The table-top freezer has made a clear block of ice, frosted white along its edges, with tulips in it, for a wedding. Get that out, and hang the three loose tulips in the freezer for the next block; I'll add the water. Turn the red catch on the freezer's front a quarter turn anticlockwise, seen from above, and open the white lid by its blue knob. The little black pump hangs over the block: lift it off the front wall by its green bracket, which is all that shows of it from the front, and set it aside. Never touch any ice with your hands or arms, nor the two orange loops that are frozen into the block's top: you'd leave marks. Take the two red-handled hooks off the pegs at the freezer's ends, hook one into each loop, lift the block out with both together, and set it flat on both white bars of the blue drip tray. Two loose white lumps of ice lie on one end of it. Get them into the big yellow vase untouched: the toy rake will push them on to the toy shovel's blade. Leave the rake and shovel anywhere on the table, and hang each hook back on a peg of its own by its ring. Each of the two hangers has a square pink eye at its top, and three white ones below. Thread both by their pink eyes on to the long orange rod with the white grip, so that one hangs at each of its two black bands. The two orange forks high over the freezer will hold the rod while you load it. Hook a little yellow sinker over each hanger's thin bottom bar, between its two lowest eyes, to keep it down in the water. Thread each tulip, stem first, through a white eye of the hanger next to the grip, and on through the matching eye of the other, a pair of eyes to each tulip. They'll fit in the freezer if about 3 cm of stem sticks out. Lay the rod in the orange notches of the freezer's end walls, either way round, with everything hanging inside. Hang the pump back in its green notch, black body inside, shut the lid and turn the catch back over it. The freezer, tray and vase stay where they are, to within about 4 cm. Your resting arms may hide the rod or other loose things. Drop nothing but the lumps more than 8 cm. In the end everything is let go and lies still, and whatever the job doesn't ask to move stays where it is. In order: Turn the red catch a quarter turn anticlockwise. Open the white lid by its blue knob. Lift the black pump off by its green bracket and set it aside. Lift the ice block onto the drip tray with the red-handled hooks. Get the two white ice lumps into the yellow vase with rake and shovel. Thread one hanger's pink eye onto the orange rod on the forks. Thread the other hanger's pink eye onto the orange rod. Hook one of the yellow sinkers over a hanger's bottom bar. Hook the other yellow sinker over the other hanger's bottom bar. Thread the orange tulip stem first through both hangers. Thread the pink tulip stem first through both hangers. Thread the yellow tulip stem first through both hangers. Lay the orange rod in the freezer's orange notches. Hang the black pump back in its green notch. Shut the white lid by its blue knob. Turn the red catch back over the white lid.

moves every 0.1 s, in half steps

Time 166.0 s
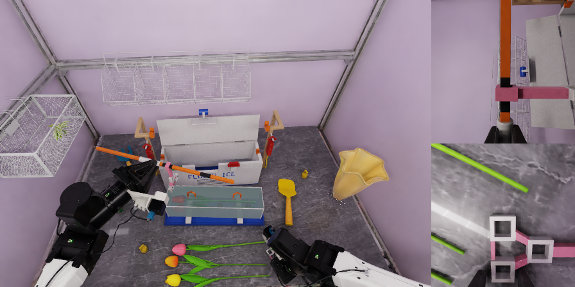C548 R550704295486597521585501552032 L460620335563496578501600505014

L531500433492554502490
L528502427490554501490
L524502427490552501490
L519508443490540501490
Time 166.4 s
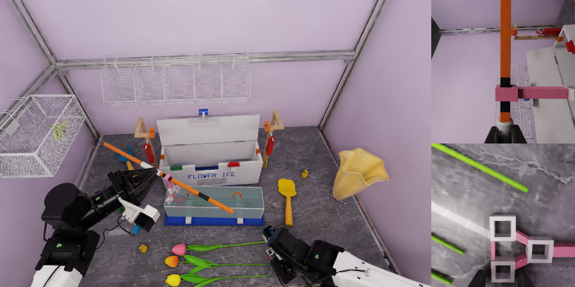C548 R550704295486597521585501552032 L462617325579496561500600506014

L516512451488536501490
L510514458486530501490
L506514462486526499490
L504514466486522499490
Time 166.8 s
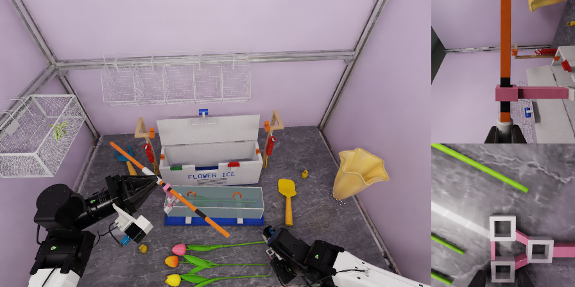C548 R550704295486597521585501552032 L464616319587497550500600507014

L503514472486520499490
L501516478486516499490
L501514480486514499490
L501516482486514499490
